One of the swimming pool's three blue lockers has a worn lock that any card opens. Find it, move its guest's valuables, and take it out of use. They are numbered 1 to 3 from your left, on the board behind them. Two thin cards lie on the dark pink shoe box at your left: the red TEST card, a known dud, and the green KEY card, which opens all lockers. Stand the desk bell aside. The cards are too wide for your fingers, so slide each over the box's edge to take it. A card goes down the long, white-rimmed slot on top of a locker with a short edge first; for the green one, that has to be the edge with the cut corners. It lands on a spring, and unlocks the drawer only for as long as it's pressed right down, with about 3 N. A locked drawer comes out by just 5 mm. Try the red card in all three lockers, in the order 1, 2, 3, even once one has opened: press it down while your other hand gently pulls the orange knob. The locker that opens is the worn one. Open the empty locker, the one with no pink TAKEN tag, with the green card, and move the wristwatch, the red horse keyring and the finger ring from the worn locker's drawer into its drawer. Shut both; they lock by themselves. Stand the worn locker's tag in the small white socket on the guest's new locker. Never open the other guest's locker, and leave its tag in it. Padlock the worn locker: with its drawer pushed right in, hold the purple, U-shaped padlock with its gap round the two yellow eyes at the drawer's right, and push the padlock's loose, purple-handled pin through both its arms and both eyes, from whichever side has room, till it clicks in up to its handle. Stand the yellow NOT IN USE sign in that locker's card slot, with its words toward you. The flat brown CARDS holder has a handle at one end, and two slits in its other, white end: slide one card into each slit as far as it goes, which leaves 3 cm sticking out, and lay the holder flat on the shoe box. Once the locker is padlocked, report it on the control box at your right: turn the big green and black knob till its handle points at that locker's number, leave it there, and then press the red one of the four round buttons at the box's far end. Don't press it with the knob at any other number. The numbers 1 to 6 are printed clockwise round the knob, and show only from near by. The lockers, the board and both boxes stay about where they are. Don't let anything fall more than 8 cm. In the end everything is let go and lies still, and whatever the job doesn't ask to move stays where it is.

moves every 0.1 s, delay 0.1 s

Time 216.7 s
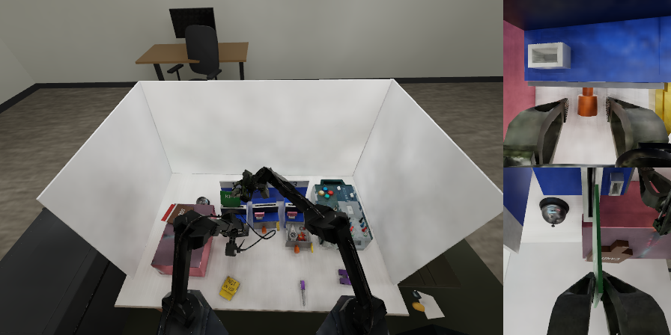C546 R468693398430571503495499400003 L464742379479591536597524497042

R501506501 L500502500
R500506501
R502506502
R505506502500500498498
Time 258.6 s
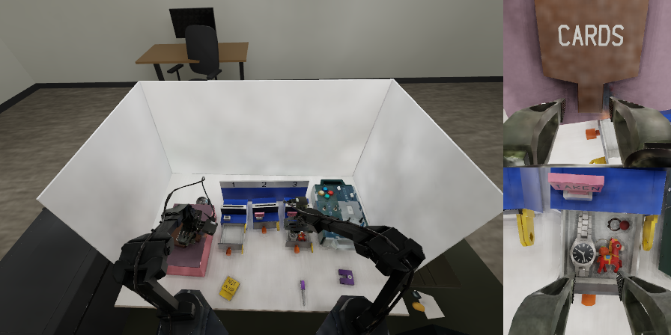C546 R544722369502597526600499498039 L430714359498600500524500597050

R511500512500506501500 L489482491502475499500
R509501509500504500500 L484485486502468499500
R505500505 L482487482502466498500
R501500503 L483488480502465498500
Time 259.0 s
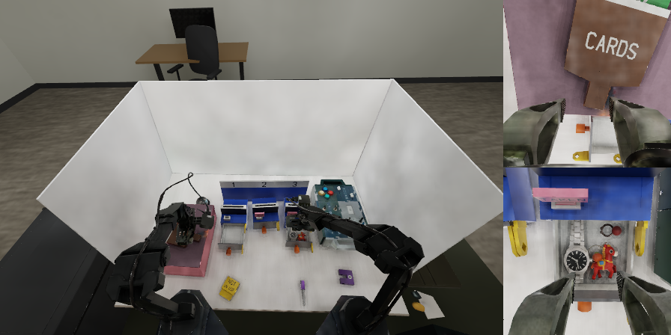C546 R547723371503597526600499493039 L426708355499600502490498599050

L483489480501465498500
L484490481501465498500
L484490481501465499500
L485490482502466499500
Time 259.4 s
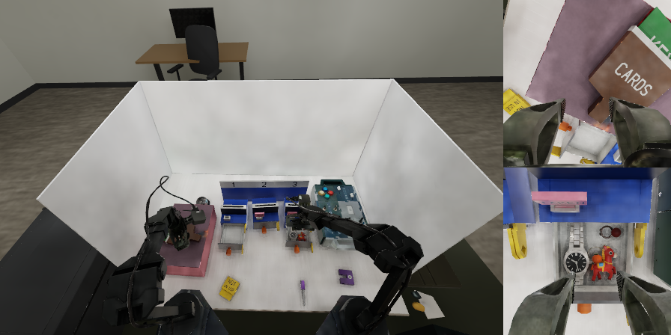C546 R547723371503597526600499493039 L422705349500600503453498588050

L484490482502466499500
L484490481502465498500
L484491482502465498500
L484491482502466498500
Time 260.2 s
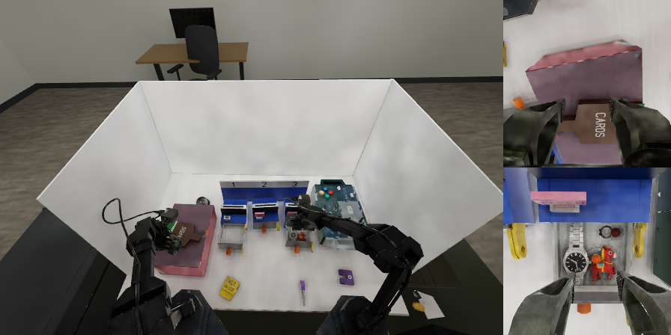C546 R547723371503597526600499493039 L411697336499600508401498515050

L485491483502465498500
L490495489501478499500
L494498495500491499500
L498501498
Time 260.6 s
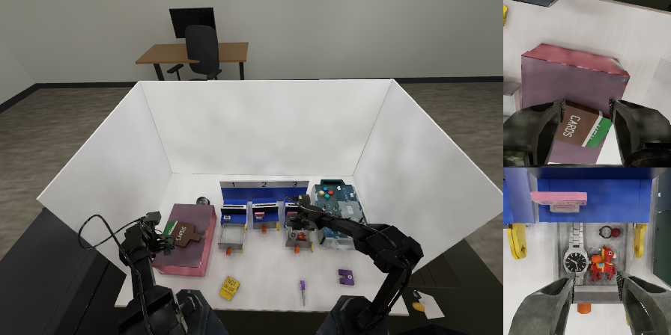C546 R547723371503597526600499493039 L408695332498600509401499486050

L497501500
L497501500
L497500500
L498501500
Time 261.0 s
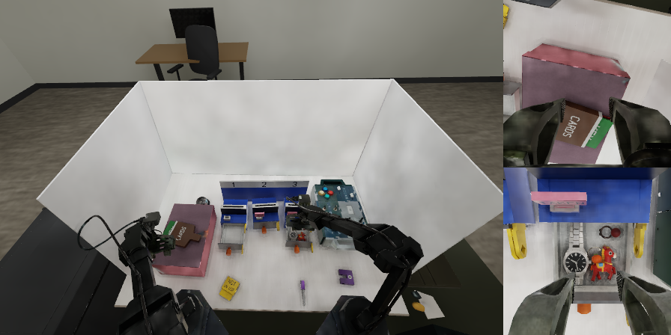C546 R547723371503597526600499493039 L408695332499600509401500485050

hold
hold
L499499501
hold
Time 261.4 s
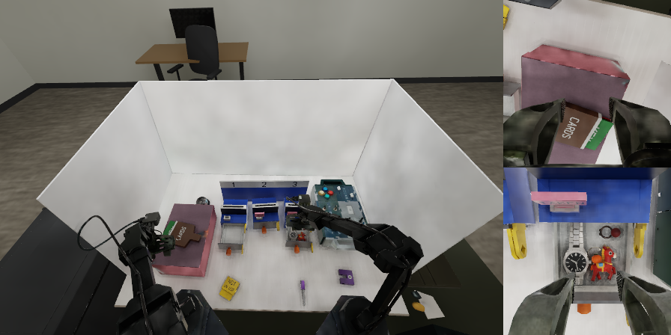C546 R547723371503597526600499493039 L408695332499600509401500484050

L499499501
hold
L499499501
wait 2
R490510507504501500500
R480520515509500500500
R480526514508498500496
R485526509505497500500
R493524507502498500500
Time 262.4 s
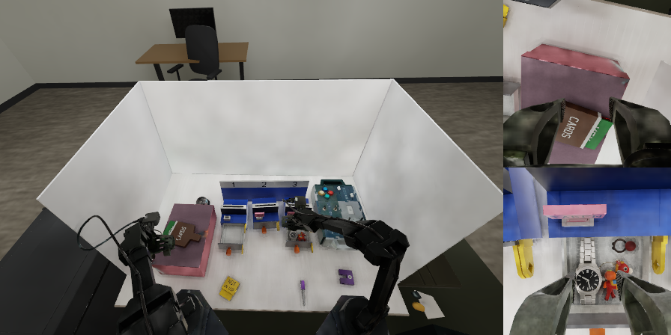C546 R543730376503594533600500491037 L408695332499600509401500484050

R497524506
R498515503
R500506501
hold
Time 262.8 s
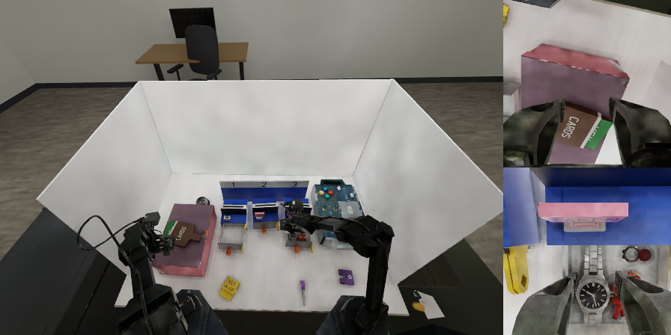C546 R542737377503594534600500492036 L407695332499600509401500484050

hold
hold
R498505502
R498510504500501500500
R499512504
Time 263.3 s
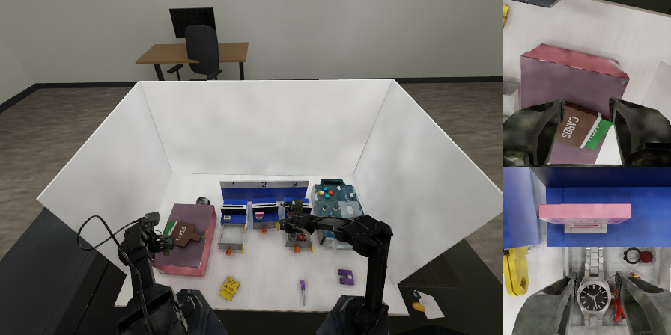C546 R542738378503594534600500492036 L407695332499600509401500484050

R499511502
R500508502
R500506501
R499503501
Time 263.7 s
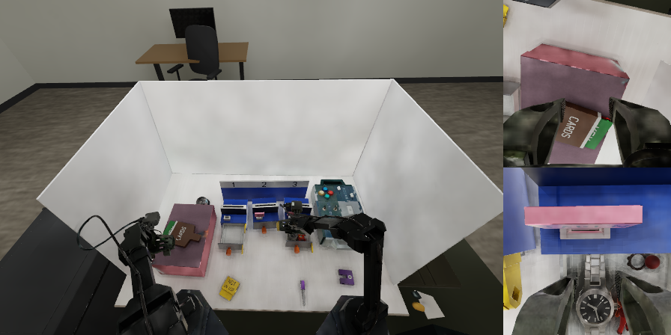C546 R542741379503594534600500491035 L407695332499600509401500484050

hold
hold
hold
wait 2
R498500499500500500474
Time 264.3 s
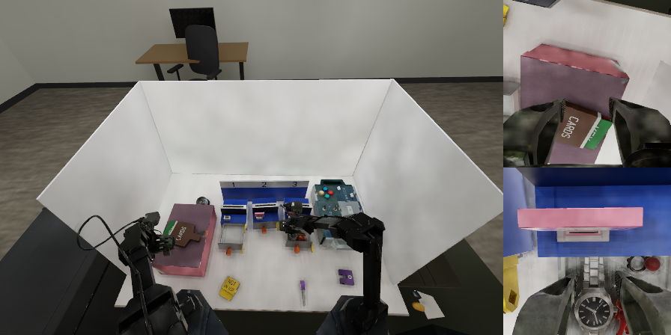C546 R542742379503594534600500491035 L407695332499600509401500484050

R498500499500500500474
R500500499500500500486
R499500499500499500493
R500499499500500500492
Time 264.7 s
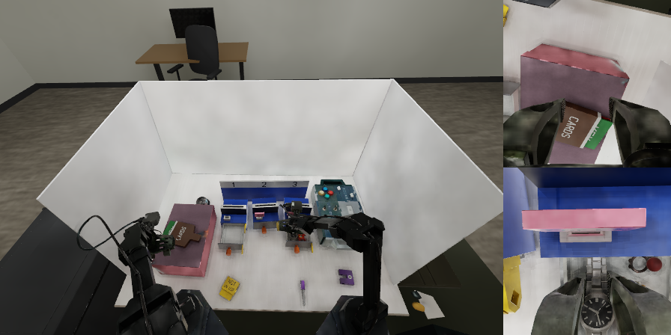C546 R542742379503594534600500491018 L407695332499600509401500484050

R500500499500500499492
R500495499493499500490
R500490499486499501490
R501486502482502502490
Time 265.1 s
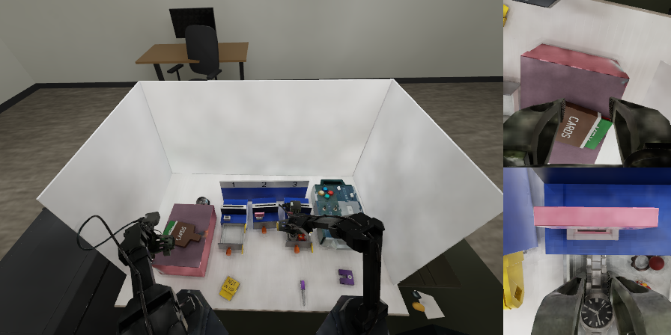C546 R540741378503596527600498496018 L407695332499600509401500484050

R503484503481505502490
R503484504481504502490
R501483504481503502490
R502488497488502502490
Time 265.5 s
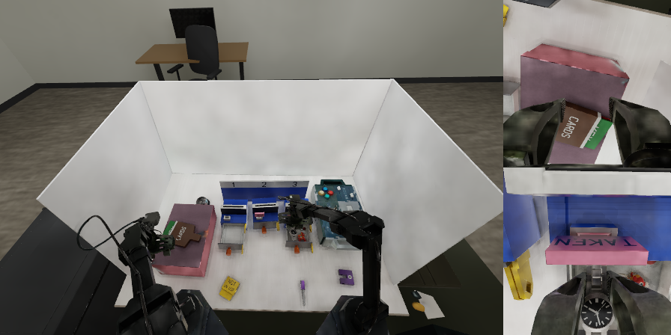C546 R541736379502600504600498493018 L407695332499600509401500484050

R502492492495502501490
R501494490
R502494486
R500483490
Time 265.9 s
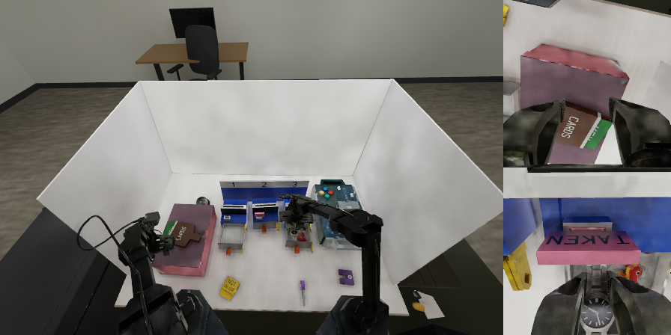C546 R541736375502600498600498492018 L407695332499600509401500484050

R499475493
R500471495
R501470495
R501479497
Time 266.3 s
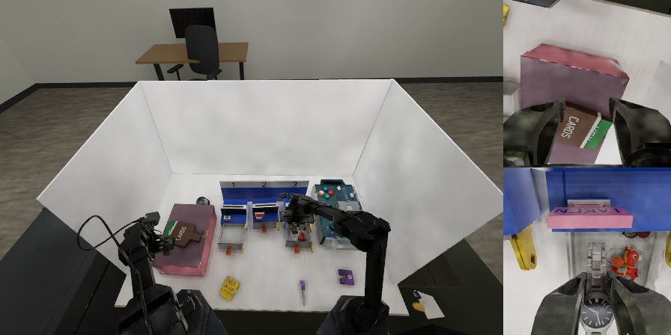C546 R541729373502600499600498492018 L407695332499600509401500484050

R501487498
R501492499
R500492500
R500493499
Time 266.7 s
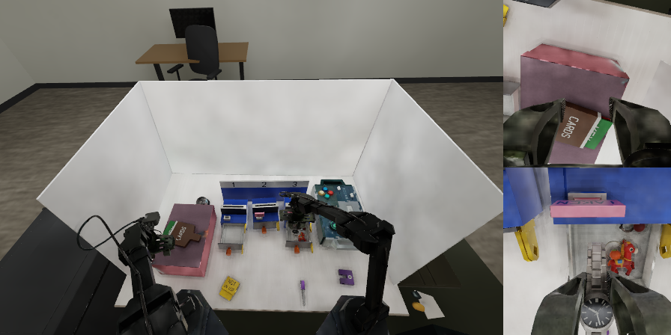C546 R541727373502600499600498492018 L407695332499600509401500484050

R500492500
R501495499
R501498499
hold
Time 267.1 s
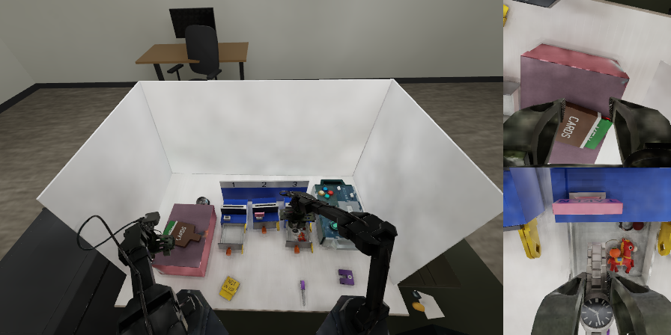C546 R541725373501600500600499492018 L407695332499600509401500484050

hold
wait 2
R485498499499499500490
R470497497498497500490
R458496497497496499490
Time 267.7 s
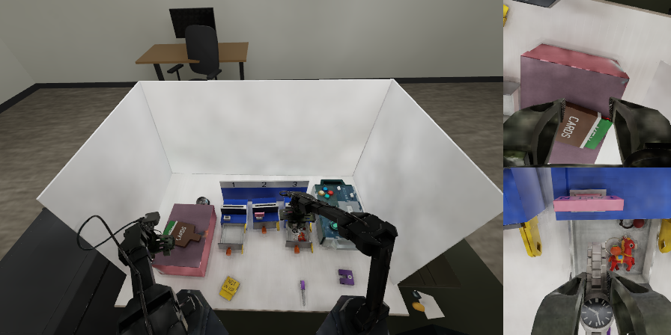C546 R538724372501600499600499492018 L407695332499600509401500484050

R469501498498497499490
R470502498498497499490
R466502499498498499490
R459501498498497499490
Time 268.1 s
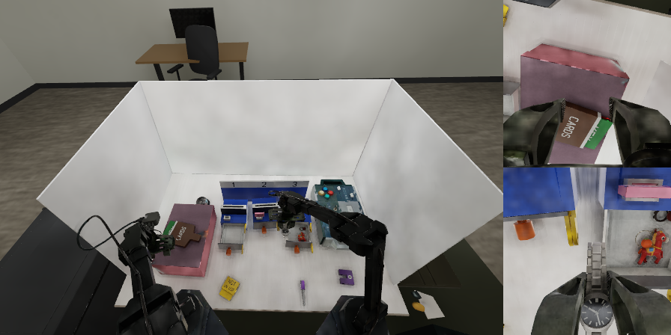C546 R527723371502600497600498494018 L407695332499600509401500484050

R469502497498497499490
R469502499
R466502501499499499490
R459502500
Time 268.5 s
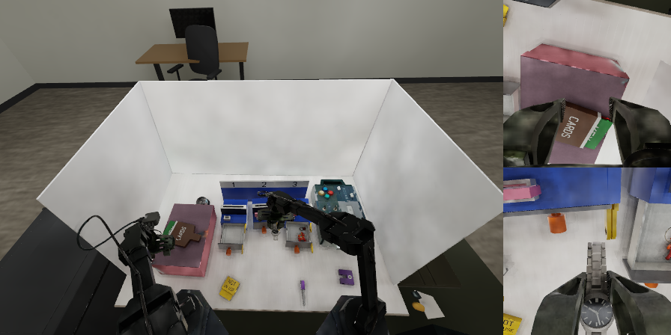C546 R517722370502600496600498496018 L407695332499600509401500484050

R469503498
R469503499499498499490
R465504502
R458503502
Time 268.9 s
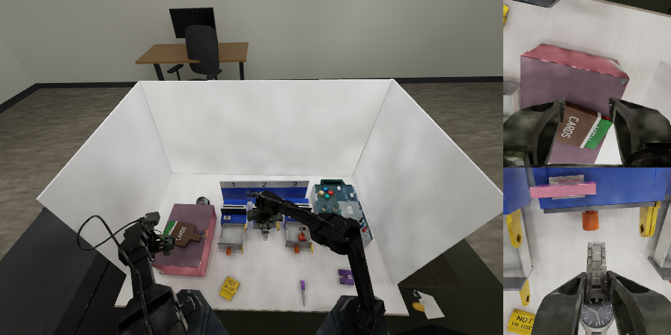C546 R504722371503600495600497497018 L407695332499600509401500484050

R468504499
R468505499
R465504503501500501490
R458505503
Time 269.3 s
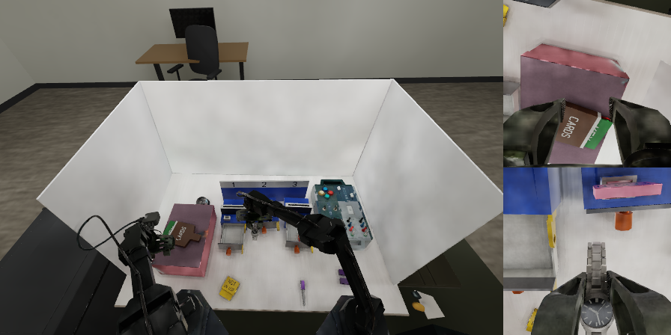C546 R492722371503600495600497497018 L407695332499600509401500484050

R469504501
R468503500501500501490
R463504502502501502490
R457504503502502503490
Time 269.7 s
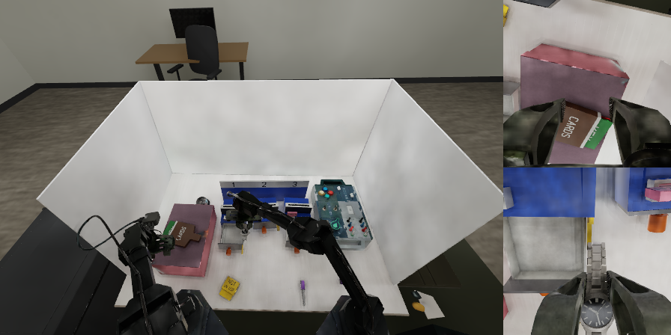C546 R482723371502600496600498496018 L407695332499600509401500484050

R469504500
R483502499
R494501501
R498511503
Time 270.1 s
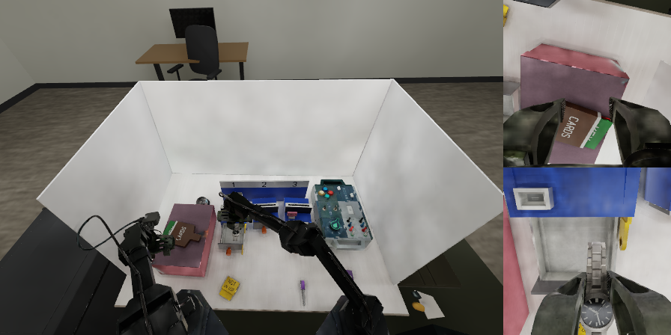C546 R474723371500600497600500495018 L407695332499600509401500484050

R498521504
R500529505
R502532504
R503524508
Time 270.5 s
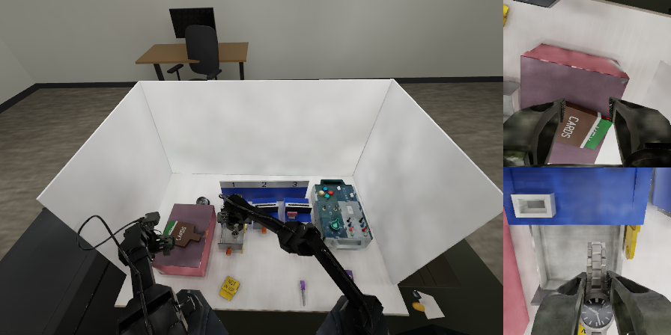C546 R473730372499600498600501495018 L407695332499600509401500484050

R502514512
R502507518
R501504520
R501509514508500500490
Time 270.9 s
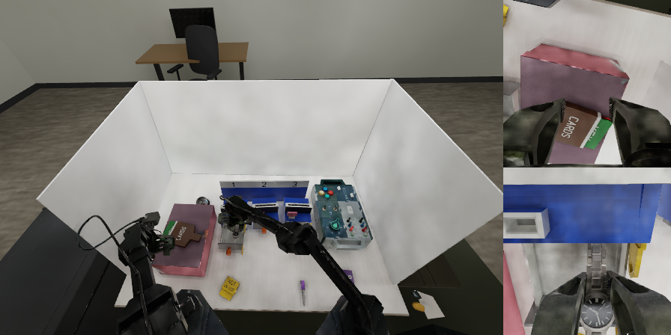C546 R473734375500600497600500495018 L407695332499600509401500484050

R500512508514500500490
R499507503512499500490
R494498500513498501490
R495498500513498501490
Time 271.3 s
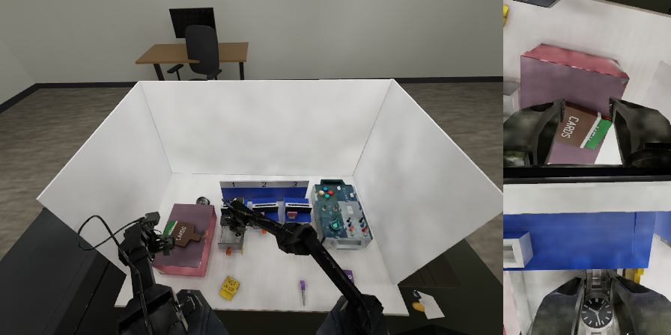C546 R475740377502600507600499494018 L407695332499600509401500484050

R495499500513499501490
R497499501510499501490
R497499500508498501490
R497500501508498500490
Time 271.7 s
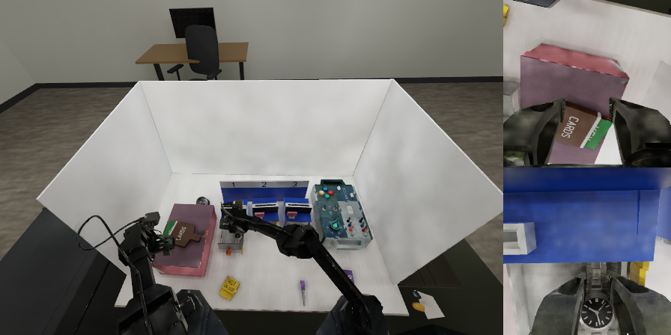C546 R474741377501598521600500494018 L407695332499600509401500484050

R497502500508499500490
R498502500509499500490
R498503499508499500490
R498502499505498500490
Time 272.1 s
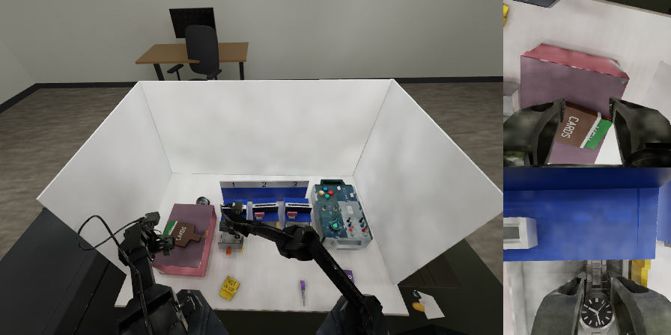C546 R474742378502595530600500494018 L407695332499600509401500484050

R498502498
R498501498
R498501497
R498501497
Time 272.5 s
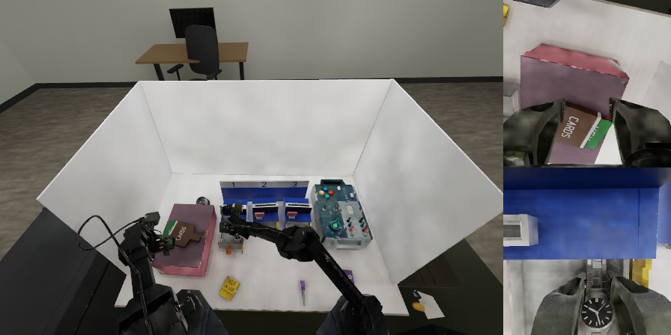C546 R474742378501595532600501495018 L407695332499600509401500484050

R498501497
R498501497
R498501498
R498500498
R499500498
R499501498
R499500498
R499500498
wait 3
R500500499500500500514
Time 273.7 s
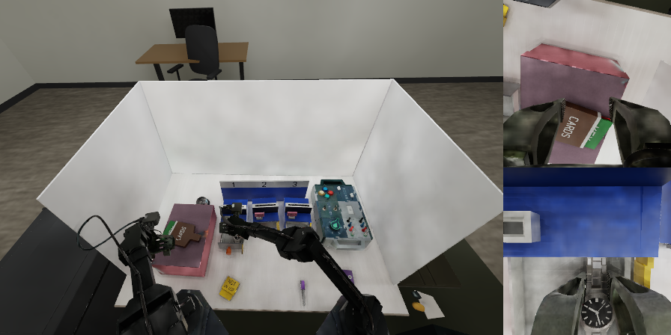C546 R474742377501595532600500496018 L407695332499600509401500484050

R500501500500500500510
R499499501500501500506
R502500504
R502499505
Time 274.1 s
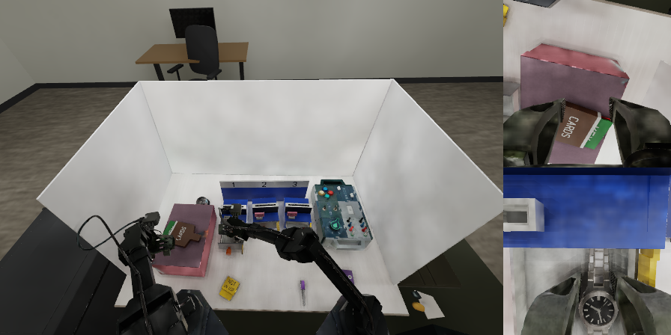C546 R473742376501595531600500496027 L407695332499600509401500484050

R501499506
R501484503
R501470501
R505453496500500500500
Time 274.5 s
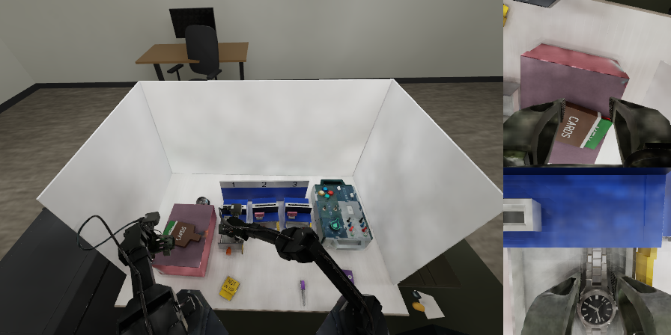C546 R474741375503595531600498495027 L407695332499600509401500484050

R508440494500499501500
R531457493496497499500
R551478493493495497500
R566493496492497496507
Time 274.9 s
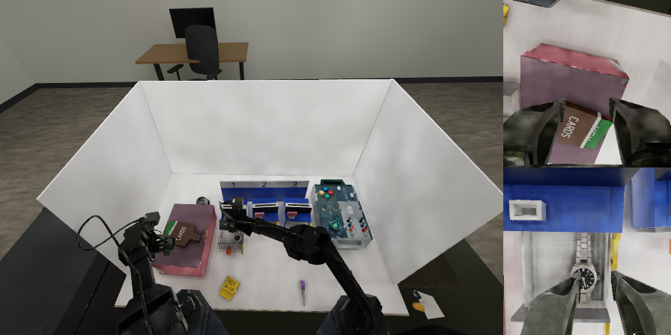C546 R481726372503596527600497500027 L407695332499600509401500484050

R572497500492499497507
R570497498492499499508
R569498495492500500505
R569499495493501501506
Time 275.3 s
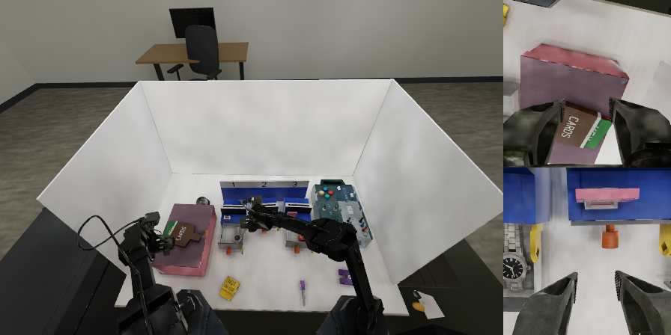C546 R503726371505598519600494503036 L407695332499600509401500484050

R568501494494502501500
R568501494495504502506
R568501493495505503500
R568501493496506503506
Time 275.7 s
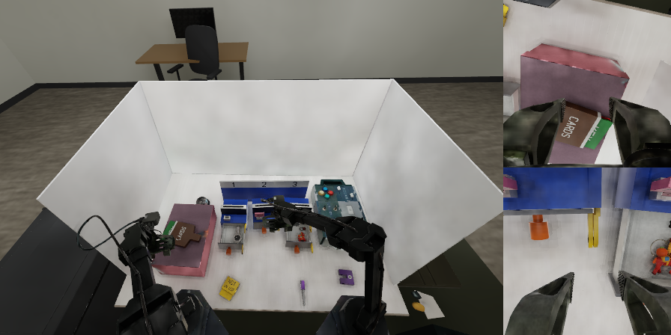C546 R529726369504599511600496501044 L407695332499600509401500484050

R568503492497508503500
R551514493498507503500
R536525495498505502500
R517531495
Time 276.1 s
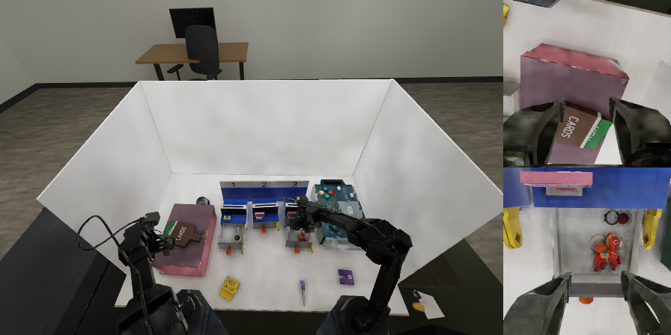C546 R548728369501599511600500493047 L407695332499600509401500484050

R508536494
R505529493497500499500
R505518493
R504511493
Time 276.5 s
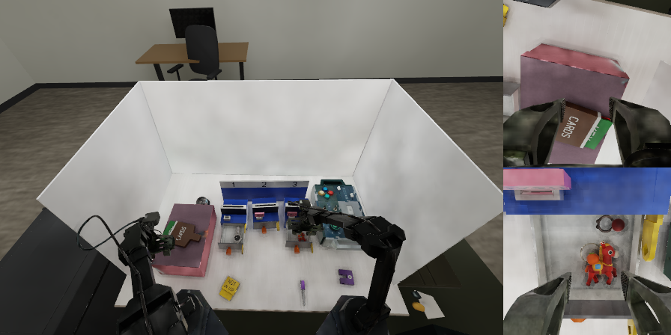C546 R549734369500599511600501492047 L407695332499600509401500484050

R504510492497500499500
R504510492497500499500
R505509493497500499500
R504507494
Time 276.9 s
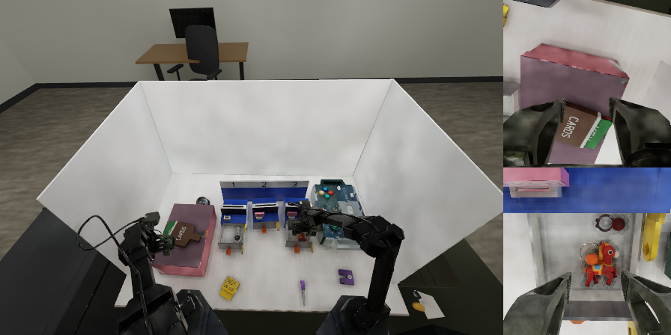C546 R549736368500600510600500492047 L407695332499600509401500484050

R502504496
R502502498
hold
hold
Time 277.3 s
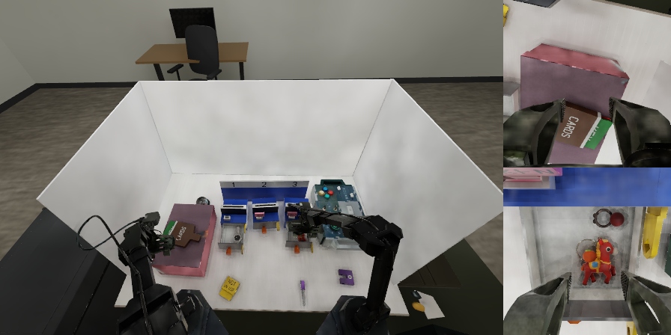C546 R550737367501600509600500493047 L407695332499600509401500484050

hold
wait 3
R500506500
R500511499
R500513499
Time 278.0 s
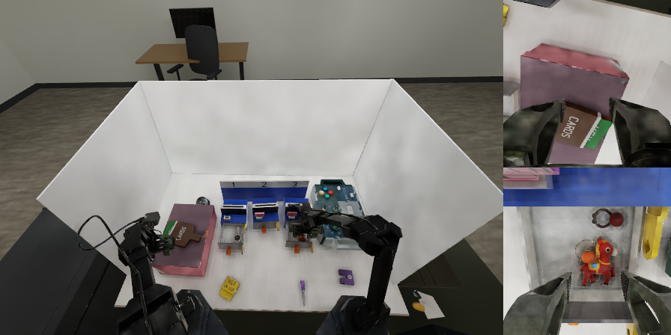C546 R550739367501600509600500492047 L407695332499600509401500484050

R500512500
R500509500
R500506500
R501503500
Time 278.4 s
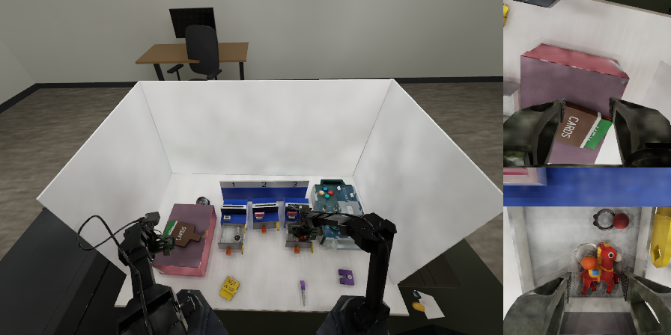C546 R550742367501600508600500493047 L407695332499600509401500484050

hold
hold
hold
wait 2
R501500501500501500476
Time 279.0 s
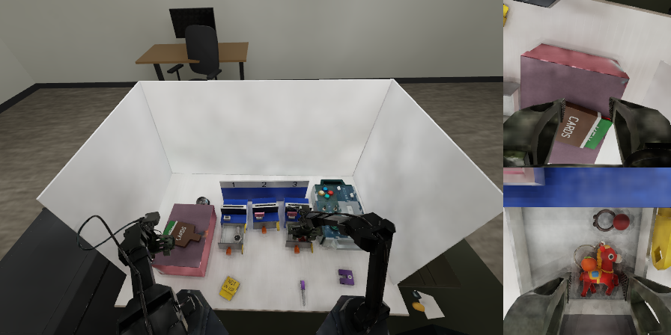C546 R550742367501600509600500493047 L407695332499600509401500484050

R500500501500501500476
R500500501500500500486
R499500500500500500488
R499500500500500500488
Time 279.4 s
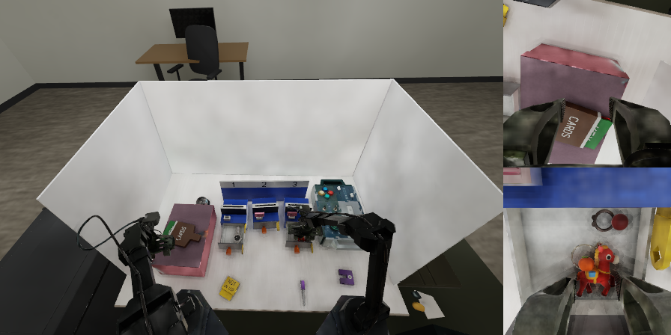C546 R550742367501600508600500492036 L407695332499600509401500484050

R499500500500500500488
R499490500
R500480501
R499464508
R498451516
R497461517503499501490
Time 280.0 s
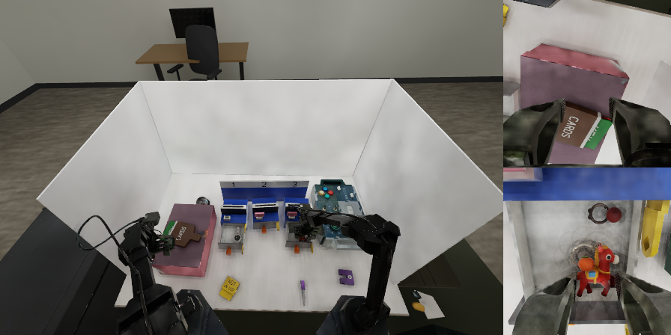C546 R551735367502600506600498492036 L407695332499600509401500484050

R498477512503500501490
R498488508503500501490
R498490508503500502490
R497490508503500502490
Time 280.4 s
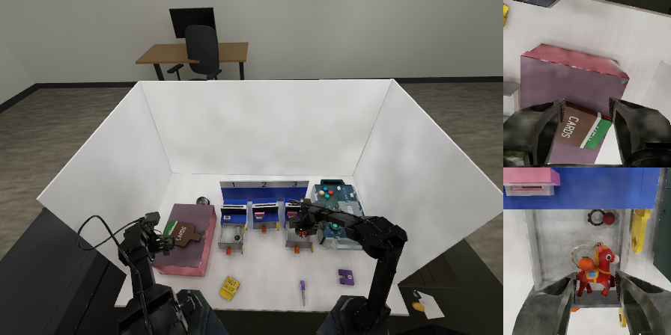C546 R551732368502600506600498492036 L407695332499600509401500484050

R497490508503500502490
R498493506
R499496503
R500498502
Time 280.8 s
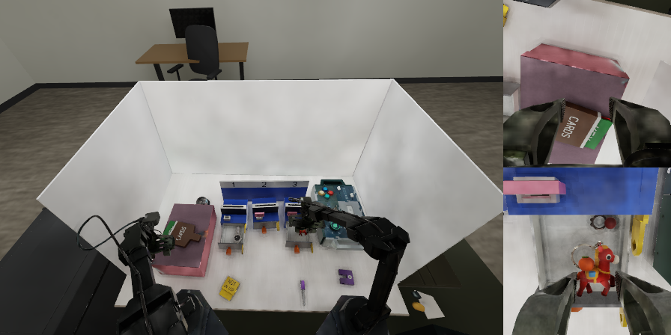C546 R551730370501600508600500492035 L407695332499600509401500484050

hold
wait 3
R480497499499487499490
R458494497497475499490
R441495494496467498490
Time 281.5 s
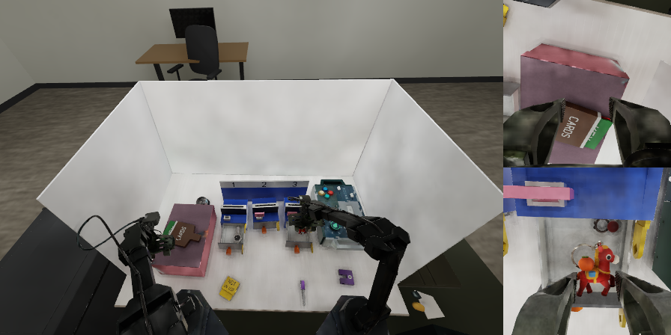C546 R546727371500600508600500505035 L407695332499600509401500484050

R436499491495465498490
R436500491495465498490
R437500492495465498490
R437501493495466499490
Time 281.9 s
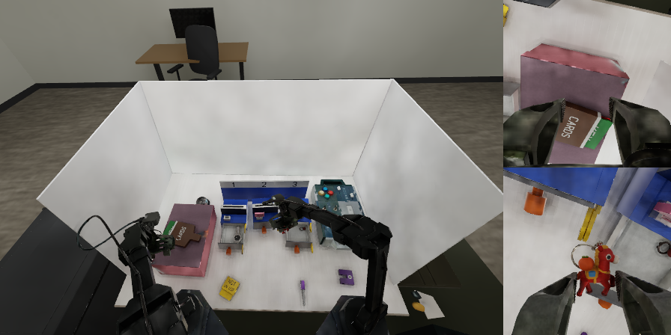C546 R524724370499600504588499547035 L407695332499600509401500484050

R436502493496467499490
R437504494496469500490
R436505494497469500490
R436507494497469500490
